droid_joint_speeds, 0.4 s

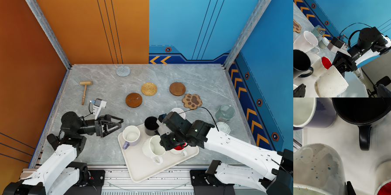R joints 52 67 48 -46 -12 29, 133 -71 122, 8 45 -89, 46 -81 -37, 9. L joints -6 54 15 41 77 -55, 185 119 231, 12 -99 1, -60 -7 80, 93. Camera -90 1 847, 55 0 -84, 0 -100 0

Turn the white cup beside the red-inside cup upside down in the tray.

[-0.34, -0.23, -0.42, 0.62, -0.54, -0.15, 1.00, -0.09, -0.19, -0.02, -0.20, 0.00, 0.12, 0.00]
